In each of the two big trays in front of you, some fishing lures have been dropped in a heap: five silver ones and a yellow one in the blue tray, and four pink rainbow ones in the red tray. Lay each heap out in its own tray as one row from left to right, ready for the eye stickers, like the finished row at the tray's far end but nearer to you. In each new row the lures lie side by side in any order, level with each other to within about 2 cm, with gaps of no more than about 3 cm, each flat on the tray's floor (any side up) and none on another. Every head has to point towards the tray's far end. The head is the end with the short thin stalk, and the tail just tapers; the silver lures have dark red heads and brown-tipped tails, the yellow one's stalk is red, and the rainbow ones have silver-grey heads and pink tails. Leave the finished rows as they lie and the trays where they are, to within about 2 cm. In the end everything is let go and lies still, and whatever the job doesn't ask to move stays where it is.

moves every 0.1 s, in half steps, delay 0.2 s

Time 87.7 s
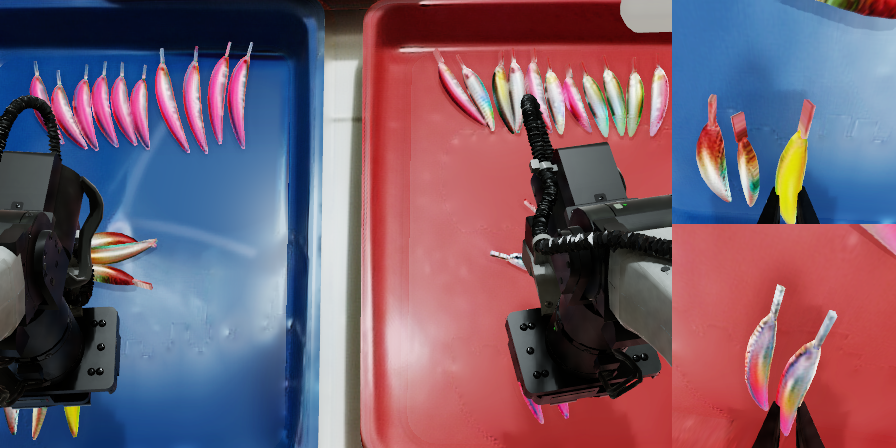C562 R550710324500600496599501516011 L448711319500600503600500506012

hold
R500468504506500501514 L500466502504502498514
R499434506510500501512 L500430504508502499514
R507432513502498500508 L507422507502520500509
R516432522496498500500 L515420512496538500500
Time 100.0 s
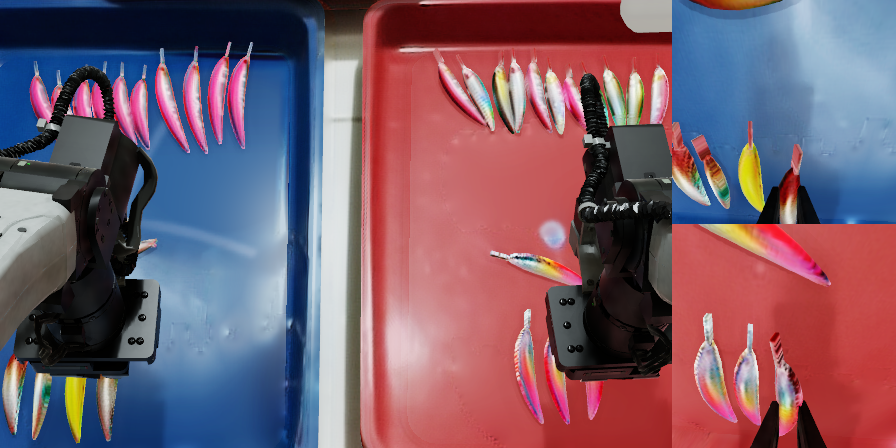C562 R558710328499600496600501505013 L455710324499600498600501502012

R500504498 L501508510508494497500
R500504496 L501508510508494497500
R500504496 L501508510508494497500
R500504496 L501508510508494497500
R500504496 L501508510508494497500
R500504496 L501506508506496497500
R500502496 L501500510506498499500
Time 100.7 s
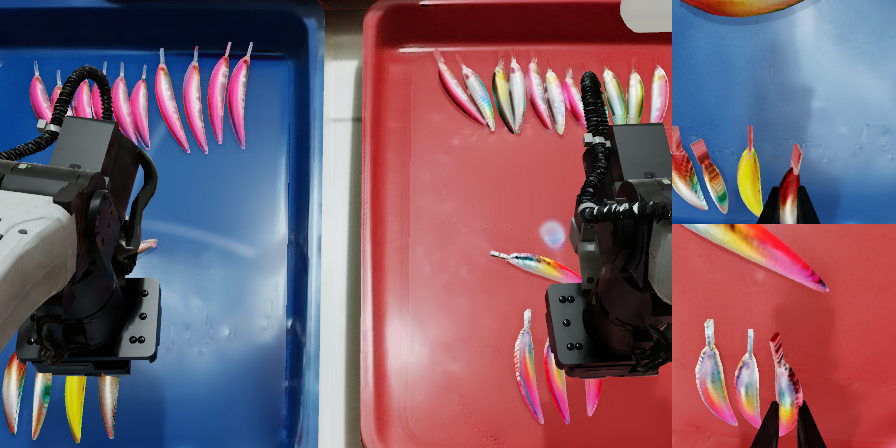C562 R558710328499600497600501504013 L455711324499600500600501504012

L501498508
L502496504
L502496504
L502496502
L502496502
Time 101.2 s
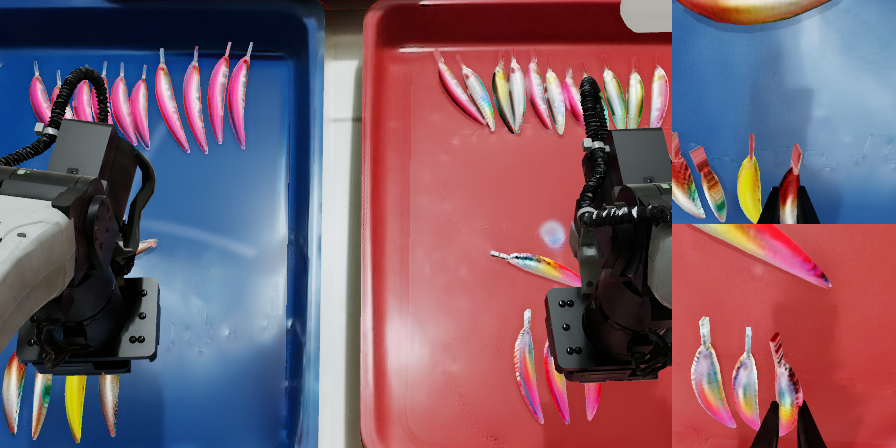C562 R558711328499600496600501504013 L455712325499600502600501505012

L502496502
L502496502
L502496502
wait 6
R500462504504498500514 L502462504506500499514
R499428506510498501513 L501428506510500499513
R497426512502486500509 L497428514502518498509
R494438515492472499500 L494440519492536501500
R491458531488448499500 L488462537488566503500
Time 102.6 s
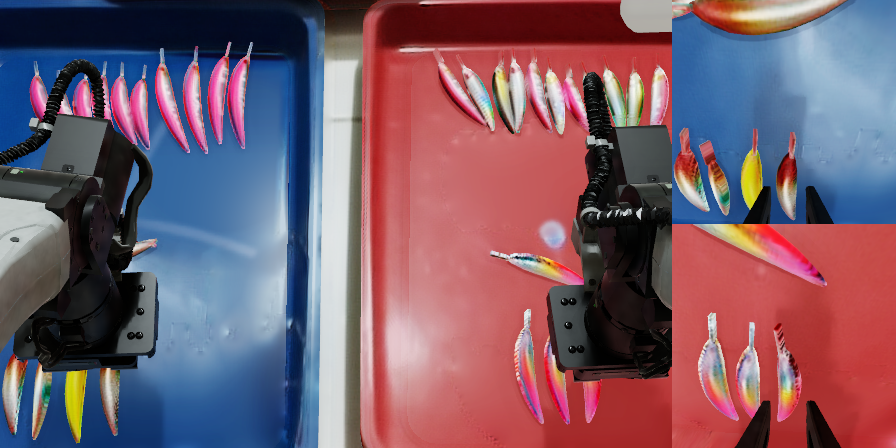C562 R558703330499600501600501506025 L455704328500600508600500503024

R487480533484428496500 L482484542483592504500
R484498539484410496500 L475502550483616504500
R481506544486398497500 L474506558483632504500
R483508550488392497500 L475508562485642505500
R482510554488388495500 L477510564487648505500
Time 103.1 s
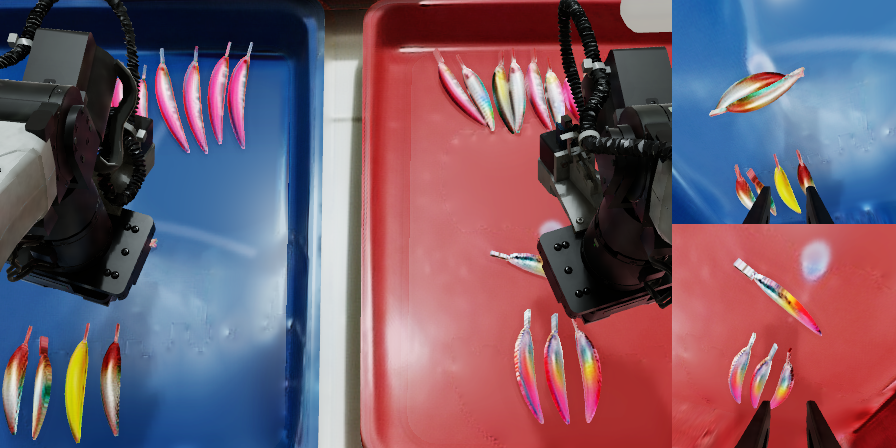C562 R554698341500600501591499542025 L453699342502600507590501457025

R483516548488394495500 L478520554487640505500
R485524543490400495500 L479528548487630505500
R491532529490420495500 L485534533489604505500
R494536521492438495500 L490538523491584505500
R498540502490458497500 L492542497488556503500
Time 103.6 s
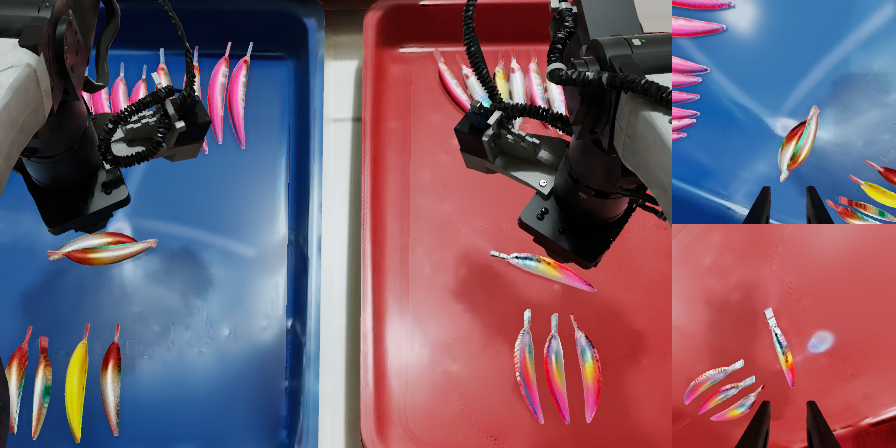C562 R549700353501600503553497585025 L450700359503600506535505406025

R499542488488474497500 L493544487486534501500
R501536490488484497500 L493538487488520501500
R501534490490490499500 L493534487488512501500
R501530492490492499500 L493534489488508501500
R501528494490492499500 L493532491490506501500
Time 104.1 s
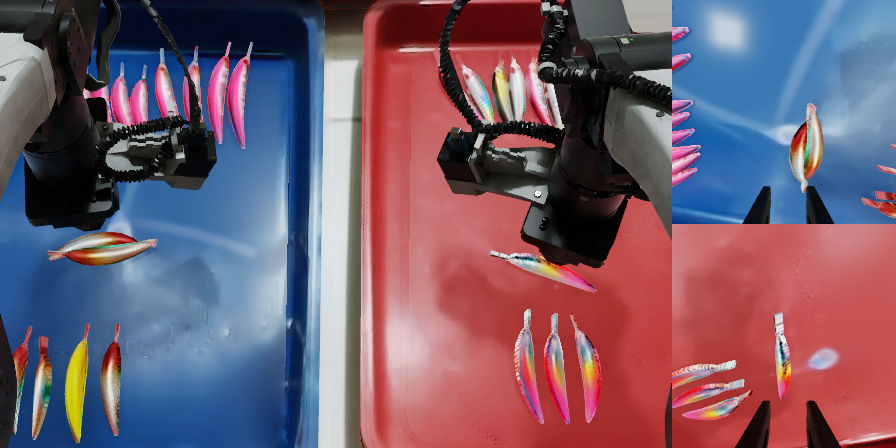C562 R549703352502600501539499592025 L451703359503600503514503401025

R501528494490494499500 L493532491490506501500
R501528494490494499500 L493532491490506501500
R501528494490494499500 L493532491490506501500
R501528494490494499500 L493532491490504501500
R501528494490496499500 L493530491490504501500
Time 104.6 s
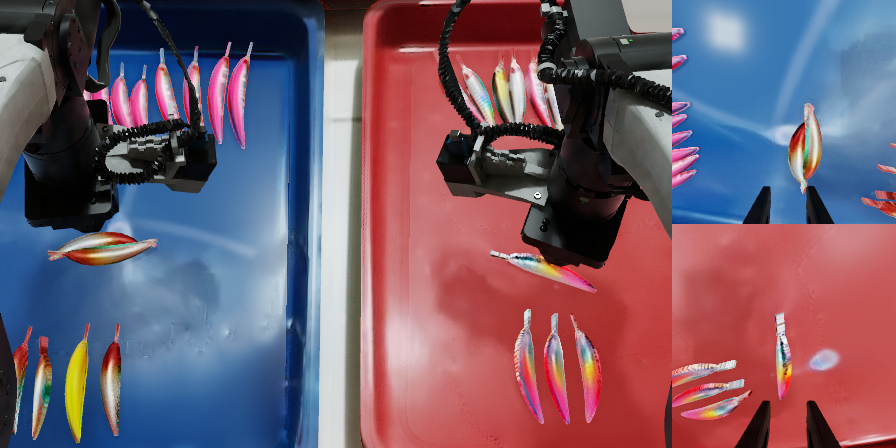C562 R549703352502600501538499592025 L451703359503600503513503401025

R501528494492496499500 L493532491490504501500
R501528494492496499500 L493532491490504501500
R501528494490496499500 L493532491490504501500
R501526494492496499500 L493532491490504501500
R501526494492496499500 L493530491490504501500
R501526494492496499500 L495528491490504501500
R501526494492496499500 L497516494494504499500
R501526494492496499500 L499508494
R501524494492496499500 L498506496
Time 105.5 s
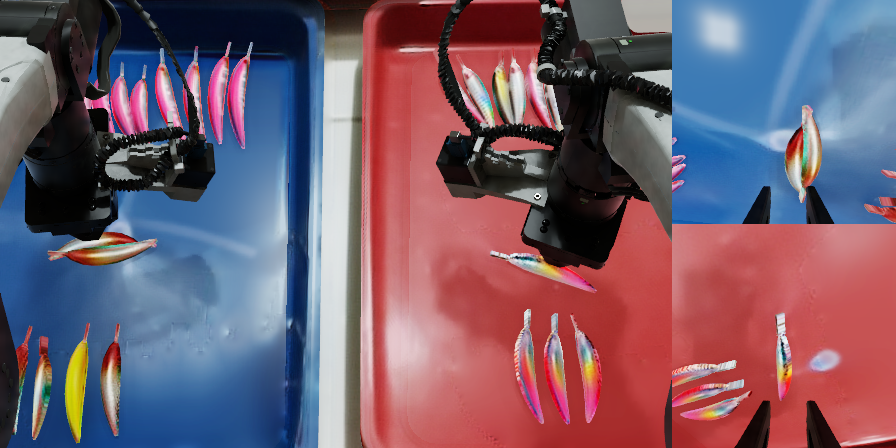C562 R549704352502600500538499593025 L450707359503600500512500401025

R500518496494496499500 L498504496
R500508498
hold
hold
R498508502500500500506 L500508502498496500495
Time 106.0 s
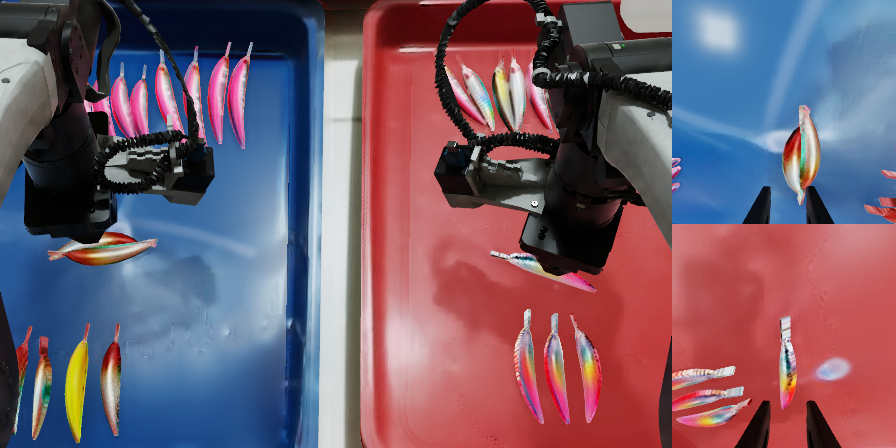C562 R549706352502600498537502593025 L450707358503600500512499401025

R496514504500502500506 L500516504500492500495
R496518504 L500520504500490500494
R496520502 L500522504500490500500
R496518500 L500522502498492500500
R496516502 L500520502498492500500
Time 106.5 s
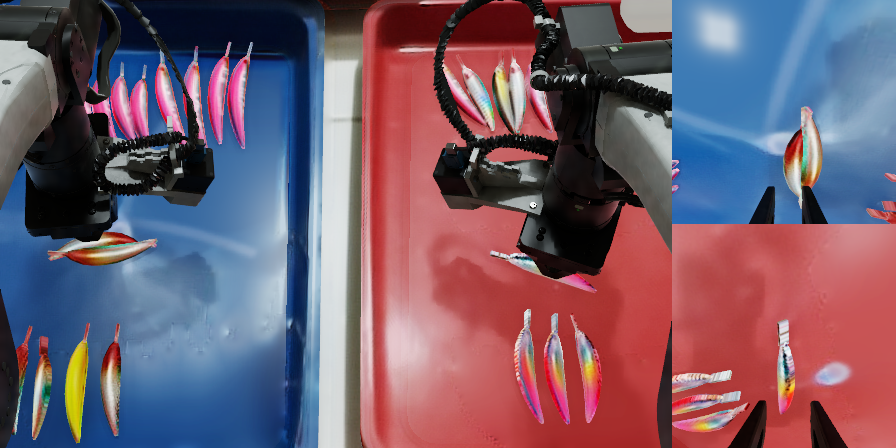C562 R549708352502600497536502593030 L450708359503600500513499401017

R496516502 L500520502498494500500
R498516502 L500520500498494500500
R498516500 L500520500498494500500
R498514500 L500520498498494500500
R498510500 L500516498498494500500
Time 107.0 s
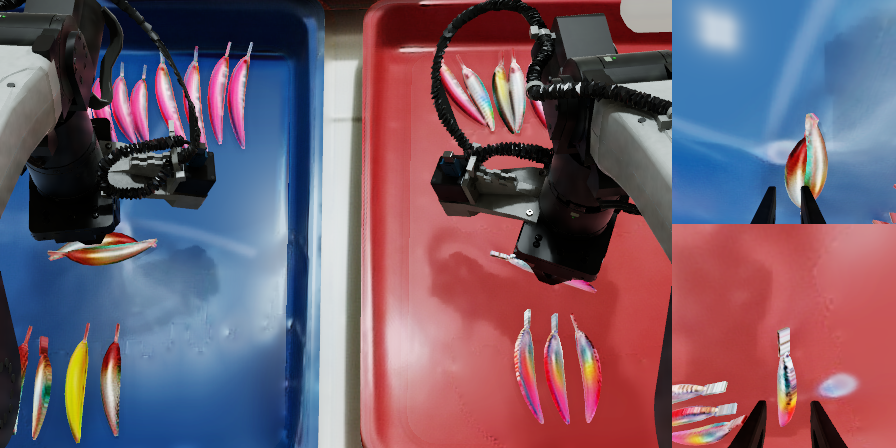C562 R549711352502600497536502593030 L450711359503600499513499401017

R498508500 L500514498498494500500
R498506500 L500510500
R498504498 L500510500498494500500
R498504498 L500510500498494500500
R498504498 L500510498498494500500
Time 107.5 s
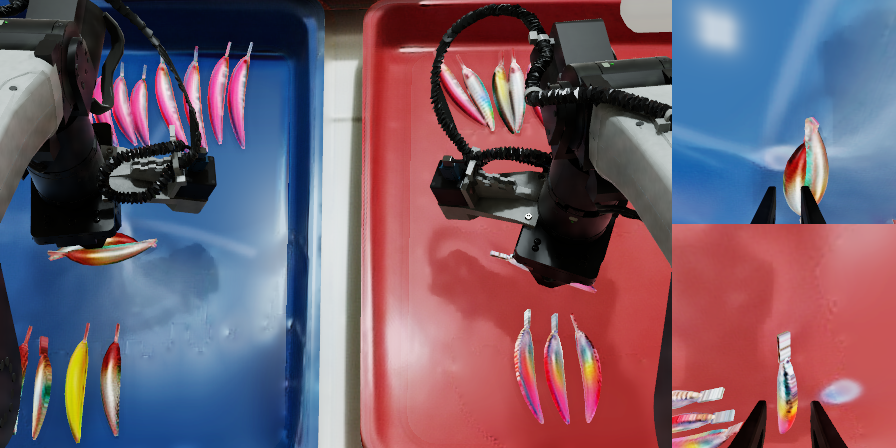C562 R549712352502600498536501593030 L450712359503600499513499401017

L500508500498494500500
L500508500498494500500
L500508500498494500500
L500508500
L500508500
L500508500
L500508500
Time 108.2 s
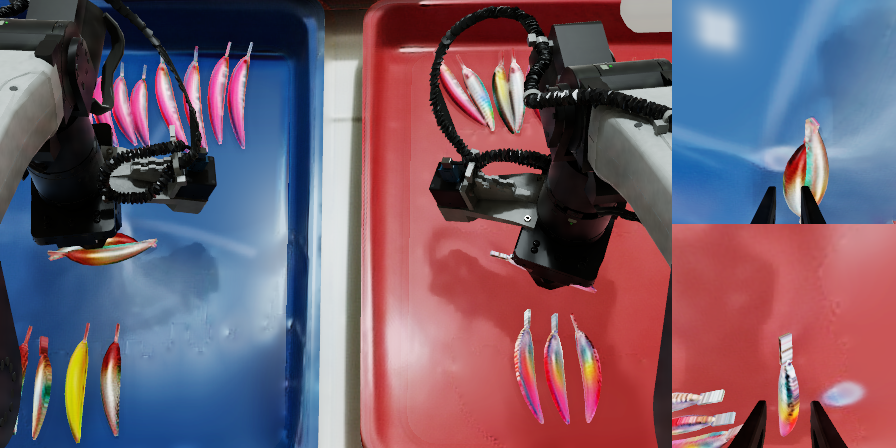C562 R548712352502600498536501593030 L450712359503600499514499401017

L500508500
L500508500
R500500500498500500495 L500508500500500500512
R500500500498500500495 L500508500500500500512
R500500500498500500490 L500506500500500500506
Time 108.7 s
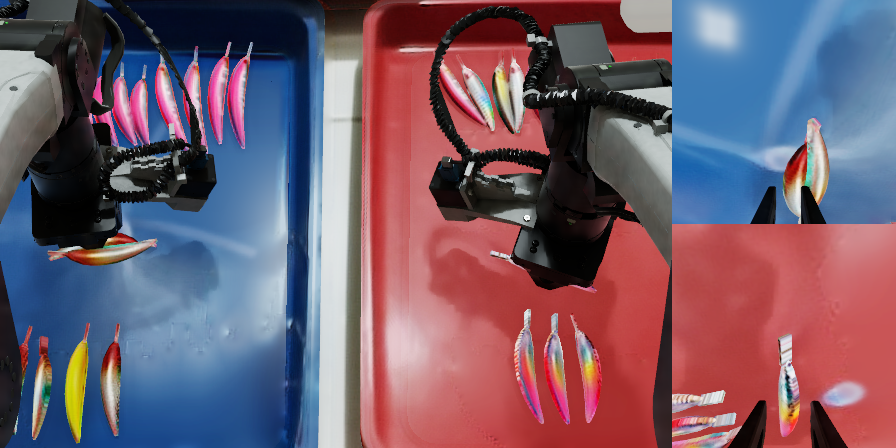C562 R548712352502600498537501593029 L450712359503600499516499401023

R500496502500500500490 L500496498
R500494502500500500490 L500492500
R500494502500500500491 L500492500
R500494502500500500493 L500492500
R500492502500500500495 L500492500
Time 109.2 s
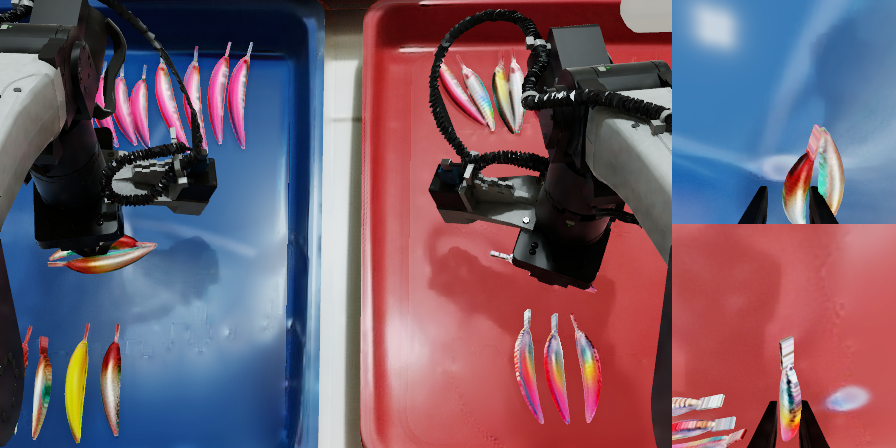C562 R548713351502600497537502593011 L450714359503600498516498401029

R500494502500500500495 L500492498
R500494502500500500495 L500492498
R500494502500500500505 L500492500
R500494502 L500492500
R500494502 L500492500
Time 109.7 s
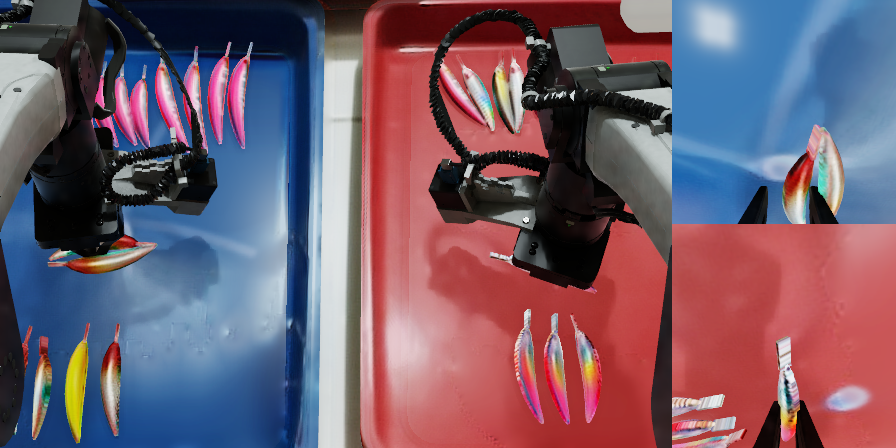C562 R548713351502600497537502593010 L450714359503600498516498401029

R500494502 L500492500
R500494502 L500492500
R500494502 L500492500
R500494502 L500492498
R500496500 L500492500
L500494500
R500498496 L500494498
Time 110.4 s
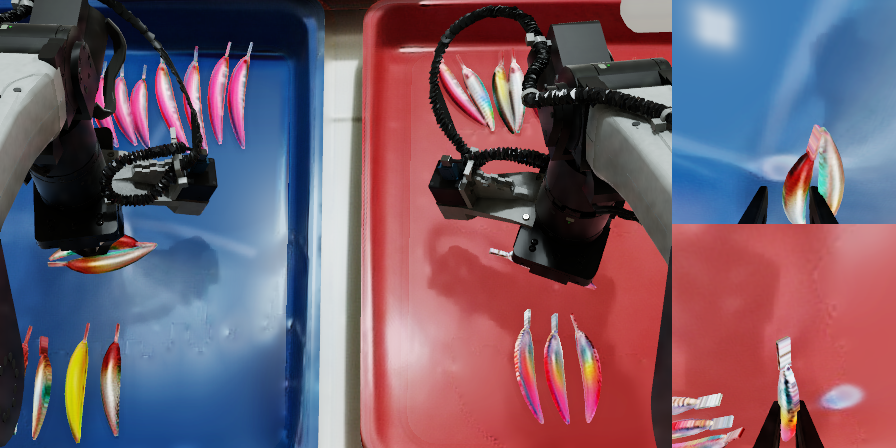C562 R548712352502600498537501593010 L450714359503600498516498401029

R501500494 L500494498
R500500496 L500494498
R501500494 L500492500
R501500494 L500494500
R501498494 L500492500
R501498494 L500492500
R501498494 L500492498
R501500494 L500492498
R501498494 L500494500
R500498496 L500492500
R500498496 L500494500
L500492500
L500492500
L500492500
L500492500
L500494500
L500494500
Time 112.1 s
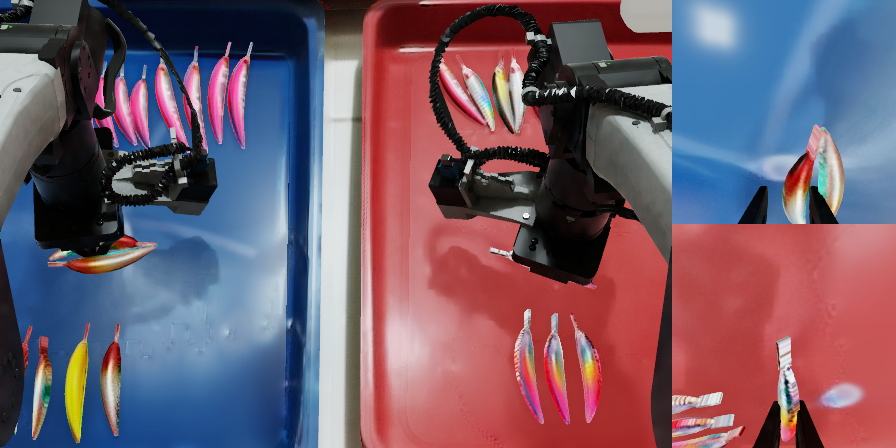C562 R548712352502600497537502593010 L450714359503600498516498401029

L500494498
L500494498
L500494500500500500495
L500494498500500500495
L500492498500500500490
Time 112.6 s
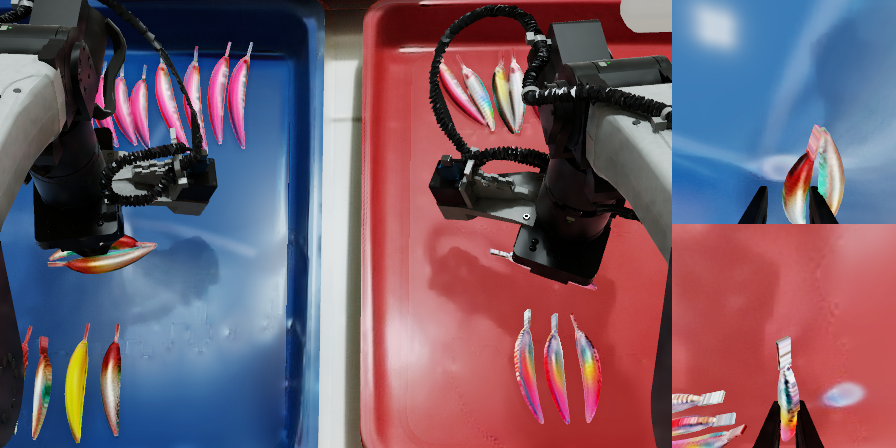C562 R548712352502600497537502593010 L450714359503600499516498401026

L500494498500500500490
L500494498500500500490
L500492498500500500492
L500494496500500500493
L500492498500500500493
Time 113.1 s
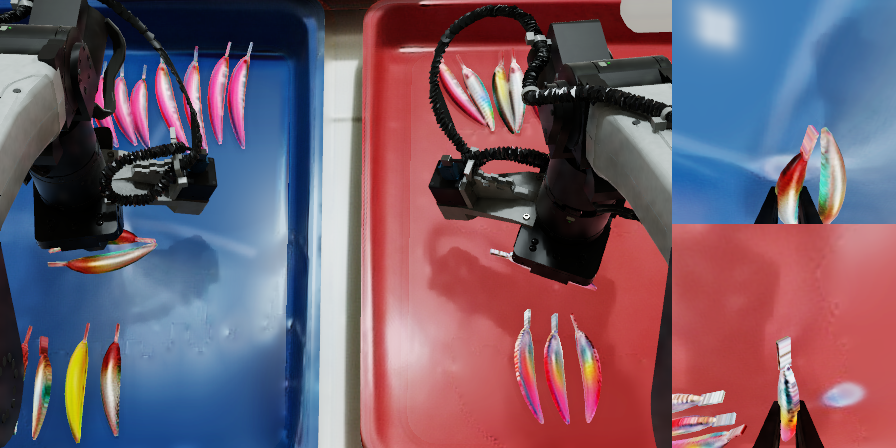C562 R548712352502600497537502593010 L450714359503600499516498401013

L500494498500500500495
L500492496500500500505
L500492498
L500494498
L500492496
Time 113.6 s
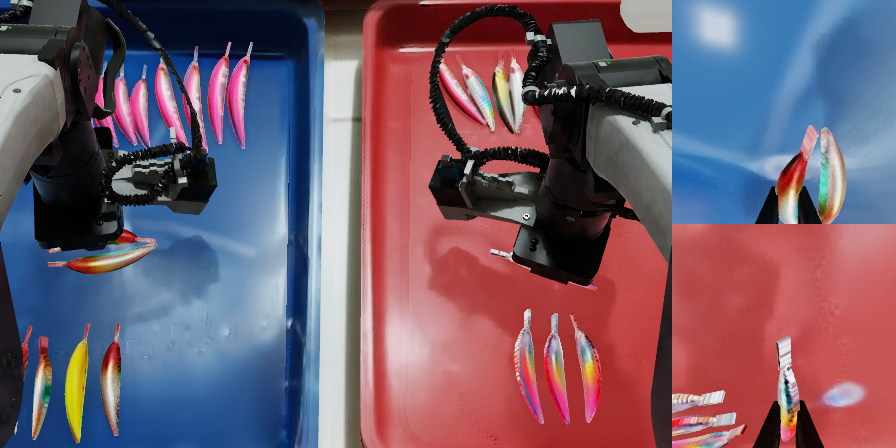C562 R548712352502600497537502593010 L450714359503600499516498401013

L500492498
L500492498
L500494496
L500492496
L500494496
L500494498
L500492498
L500492496
L500492498
L500494498
L500492498
L500492498
L500492498
L500492496
L500492498
L500494498
L500494498
L500494496
L500494498
L500494496
L500494496
L500492498
R500460502506500501500 L502450500504500500500
R500420504510502501500 L502408502510500499500
R515408490508518501500 L516396482508484499500
R529404471506534501500 L530386463508470499500
R539416458508556501500 L540404446508442497500
R543434454510574503500 L545432430507420495500
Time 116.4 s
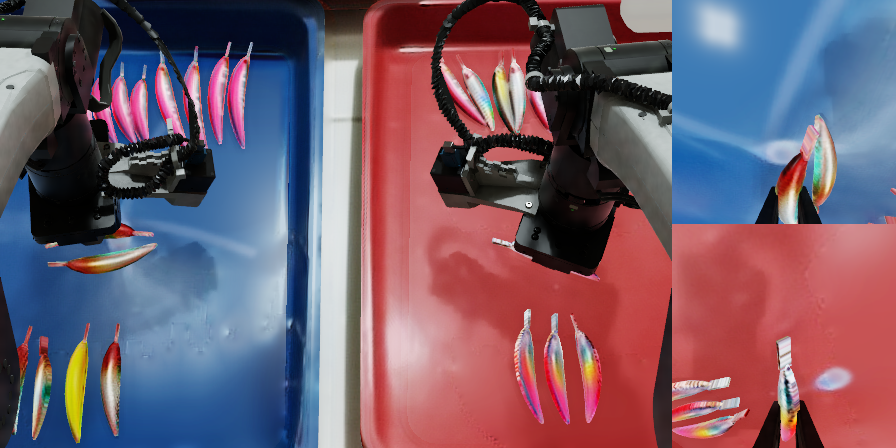C562 R549703351502600499544500590010 L450703357503600504526503404013

R551464439508592505500 L552466411503398492500
R552484429506604505500 L550480409503380490500
R551492433508610505500 L549484417509370491500
R548492449512614503500 L548482429513366491500
R544502464516606504500 L546494444515372492500
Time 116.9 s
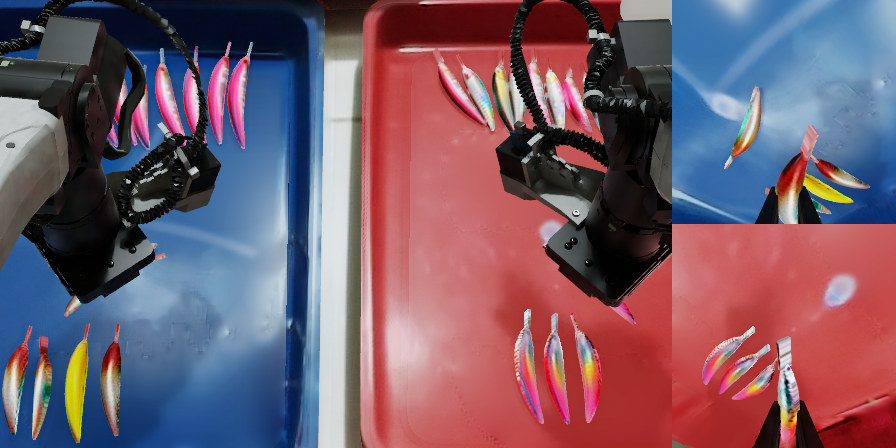C562 R558699338501600496581502559010 L456701337502600501573499432013

R541514472518600502500 L543508456515380492500
R530544479510580501500 L533538473507404495500
R522564486502562500500 L524560484500426498500
R508556497502538500500 L510550499500452500500
R500546502504520498500 L501540506500470500500
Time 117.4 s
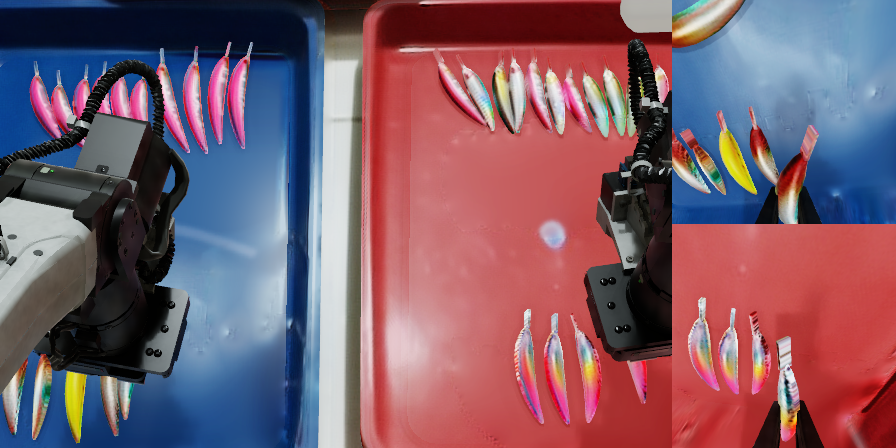C562 R565705328499600494600501506010 L461707321500600502600500495013

R500532504504510498500 L503522510502484498500
R502520504506506499500 L505510513504492498500
R501516506506504501500 L507504511
R502514502 L505504509
R502514500 L505504507
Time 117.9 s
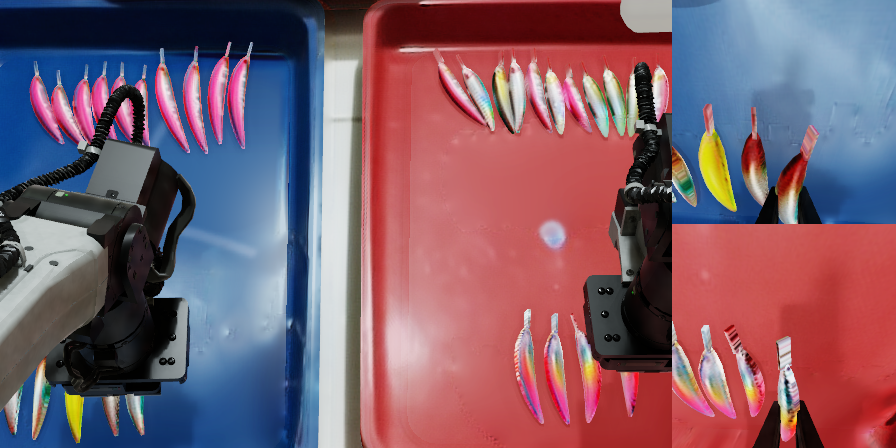C562 R565708329499600495600501499010 L461711321499600502600501505013

R502514500 L505504507
R502514500 L505502507
R502514500 L506504505
R502514500 L506504505
R502514500 L506504505
R502512500 L505502507
R502506502 L505502507
R502502502 L506502505
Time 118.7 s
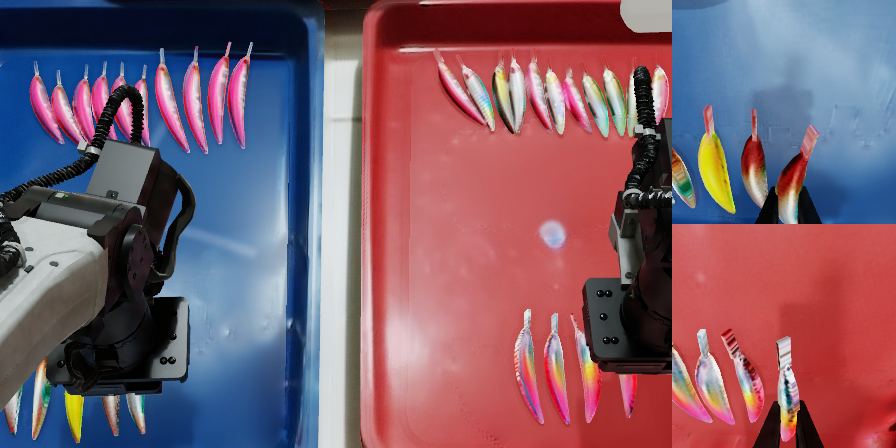C562 R565710328499600496600501499010 L461711321499600502600501505013

L506502505
L506502505
L506502505
L506502505
L504502504
L504500504
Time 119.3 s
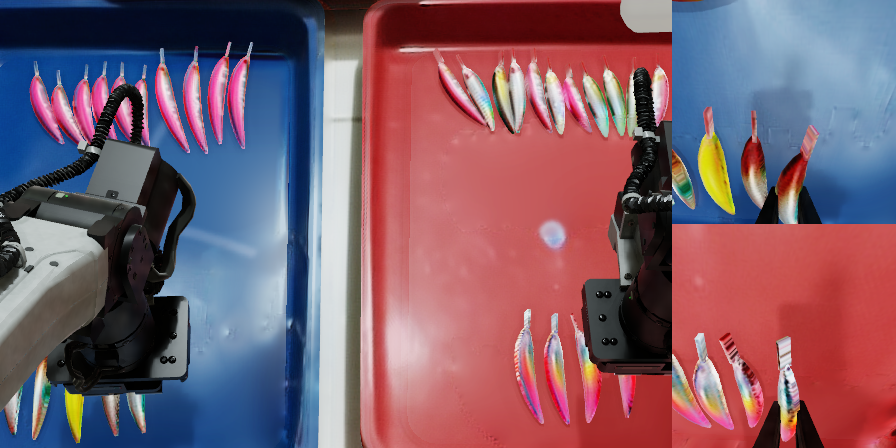C562 R565710329499600496600501499010 L461711322499600502600500505013

L502500504
L502498504
L502498504
L502498502
L504498502
L502498502
R500494500500500500517 L503464506504500498514
R500488500500500500517 L503430508510498497512
R500476500500500500511 L499426512504484498507
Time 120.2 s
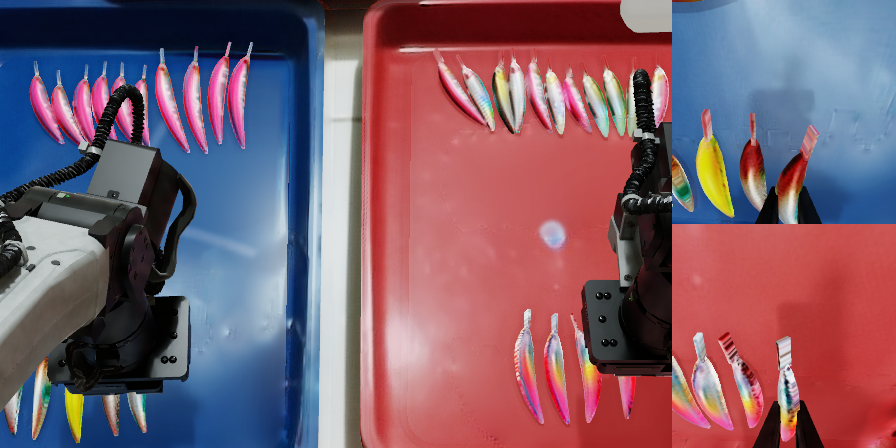C562 R565710329499600496600501499021 L461711322499600502600500505021

R500464500 L495428514496468502500
R496444498506500499500 L487440527494442501500
R492426495512500499500 L481456532492420501500
R487410491520500500500 L472478537490394501500
R481404486524498501500 L470488539490378499500
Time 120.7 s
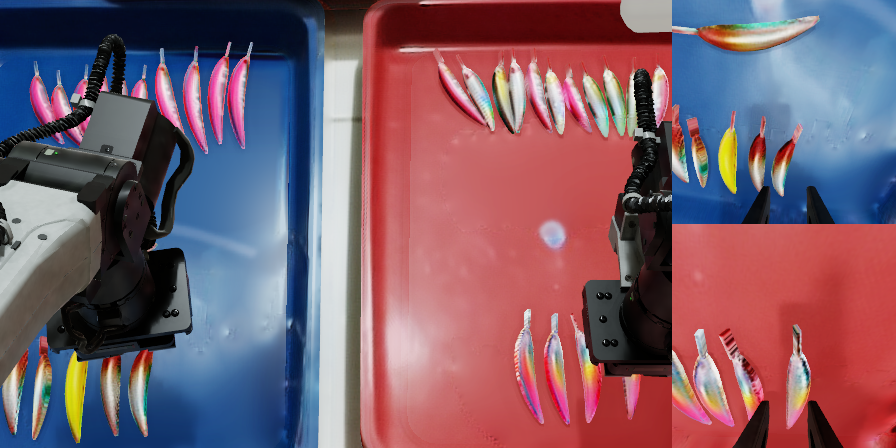C562 R565706329499600500600501498026 L461702330499600506594499533025

R474408475524498501500 L469490545492366499500
R471418465524498501500 L469488549492358499500
R472424461522498500500 L471490551494358499500
R472426463524498499500 L473492549494360499500
R475428467526500499500 L476498540492372499500
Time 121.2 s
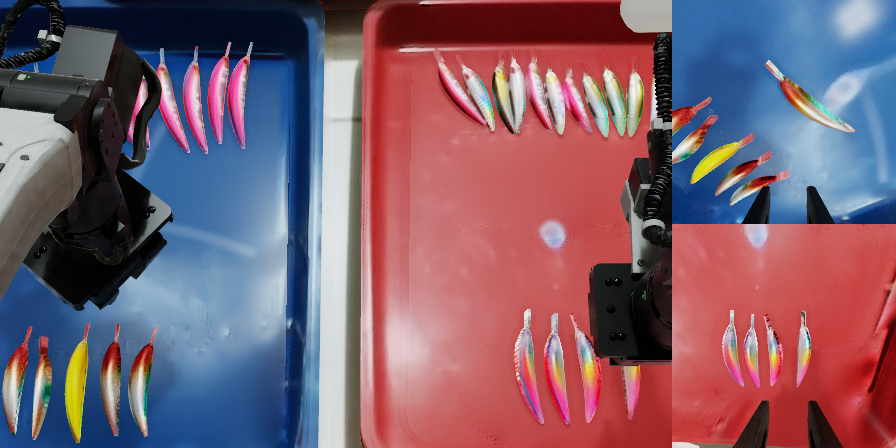C562 R560688326498598521600502500026 L458702342498600505541497591025

R477434467526500499500 L478504534492384499500
R483444472524502497500 L482518514492408499500
R488450477523502496500 L486528499490430499500
R494462483517502496500 L489524489492456501500
R499470488513504495500 L491520487492474501500
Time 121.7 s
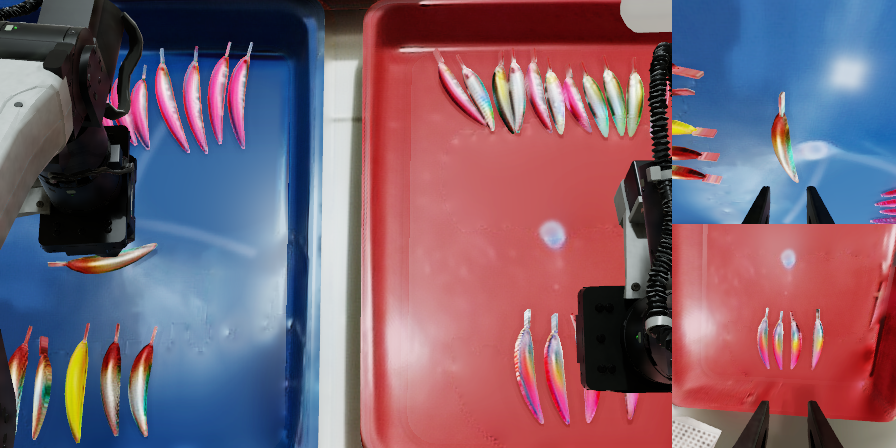C562 R555677321496593537600504502026 L456705350497600502483498598025

R503482492507504495500 L493516489494486501500
R503488494505502494500 L493512491496492502500
R505490494503502494500 L493510493496496502500
R505490494 L493508491
R505490494 L493506493
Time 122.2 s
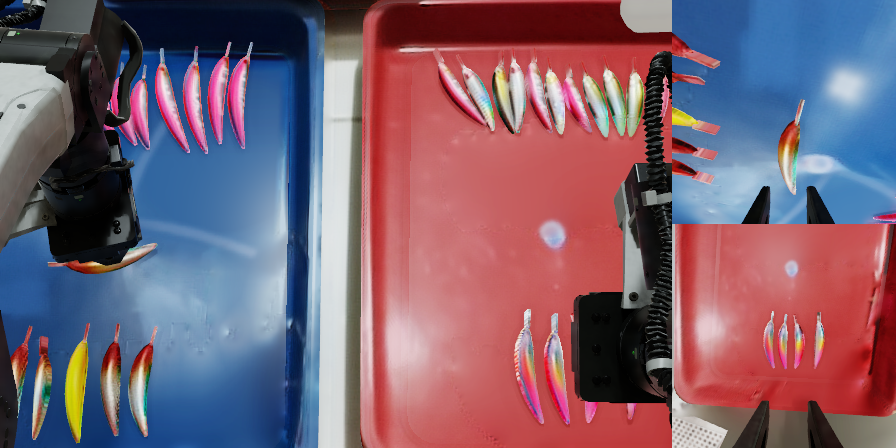C562 R554675321497592539600503501026 L456706349497600500475499597025

R505490494 L493506493
R505492494 L493506493
R505490494 L493506493
R504492496 L493506493
R502494498 L493506493
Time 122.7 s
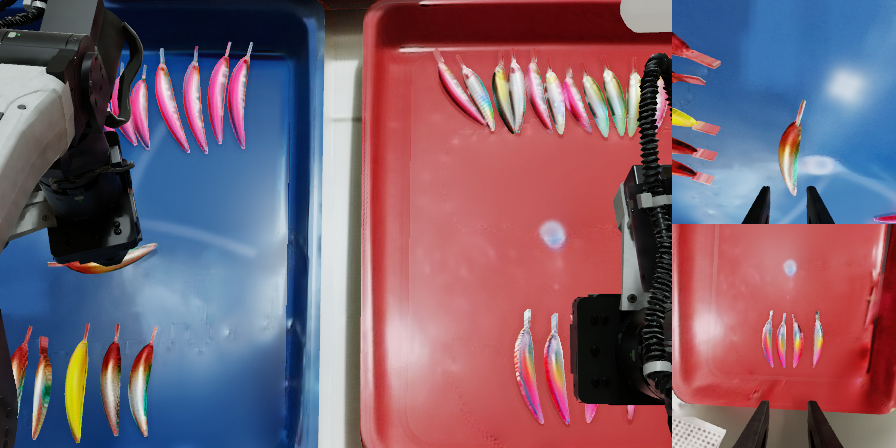C562 R554674320498592540600502501026 L456706349497600500475499597025

R502494498 L493506493
R502494498 L493506493
R502494498 L495504493
R502494500 L497502494
R502494500 L499502494
R502494500 L499502494
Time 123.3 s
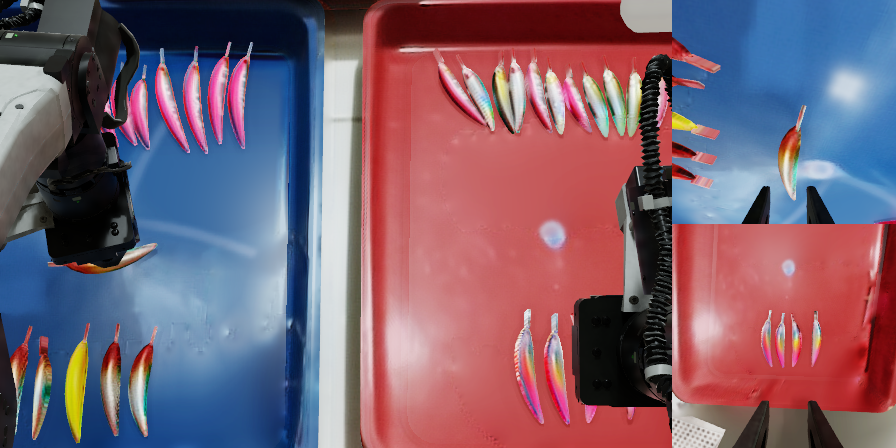C562 R555674320499592540600501500026 L456707349497600500474499597025

R502494500 L499502494
R500494500 L499500494
R500494500 L499500494
L499500494
L499500494
L499502494
L499502494
L499500494
L498500496
L498500496
L508500505502504500505
L516502516504506500505
L515514510502506500500
L512526505500506502500
